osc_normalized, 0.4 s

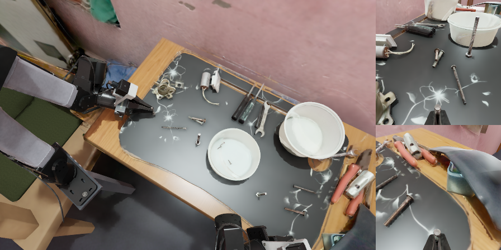R 257 -258 34, 75 -56 -36, -58 -81 5, 5. L 294 250 43, 49 -83 -26, -86 -51 0, 5. Camera 165 -11 619, 27 22 -94, 64 -77 0

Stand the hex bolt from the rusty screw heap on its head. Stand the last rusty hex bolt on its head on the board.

[0.001, 0.013, -0.022, 0.035, 0.022, 0.006, 1.00, -0.002, 0.007, -0.033, 0.015, 0.055, 0.017, 0.99]
